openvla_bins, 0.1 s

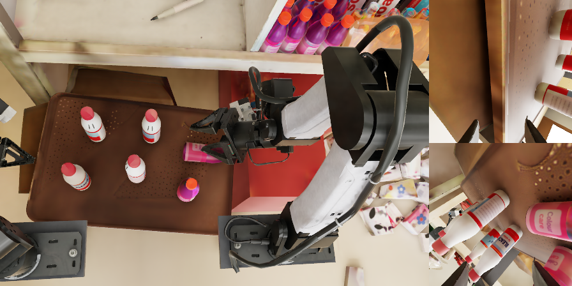R -28 -11 783, -87 5 49, 37 72 59, 59. L -420 37 799, 64 25 72, 76 -12 -64, 41. Camera 1184, 16 -28 -95

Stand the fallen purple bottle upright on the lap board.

131 131 131 104 140 142 167 128 128 128 128 128 128 116
